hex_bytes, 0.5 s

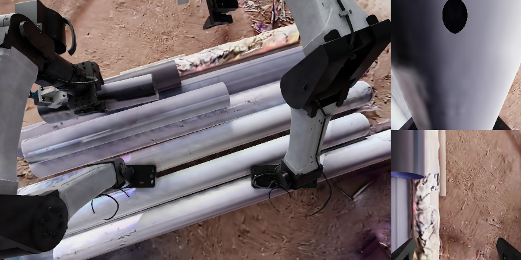R 14 432 400, -49 86 14, -28 -30 91, 94. L -252 477 170, 8 100 1, -23 1 97, 70. Camera 707, -1 99 17, 100 1 0

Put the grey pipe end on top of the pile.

81B80C7F57EC8297F90005B184B8BC7FB8147EA6E9
